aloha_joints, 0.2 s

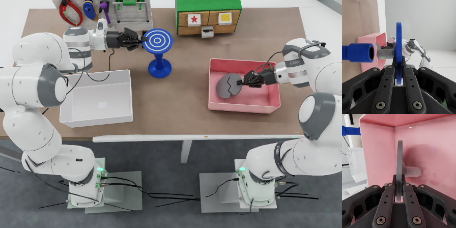R joints 7 -10 -26 -152 55 112 -48, 385 -331 83, 7 82 -56, -5 -56 -83, 10. L joints -8 10 0 -124 -91 93 44, 527 110 223, -1 -100 -1, 0 -1 100, 10. Camera -192 -12 1110, 38 1 -92, 0 -100 -1
[-0.140, 0.179, 0.002, -2.171, -1.597, 1.621, 0.769, 0.12, 0.130, -0.183, -0.459, -2.646, 0.956, 1.962, -0.831, 0.12]

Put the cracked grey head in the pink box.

[-0.140, 0.179, 0.002, -2.171, -1.597, 1.621, 0.769, 0.00, 0.132, -0.211, -0.457, -2.666, 0.950, 1.972, -0.824, 0.00]
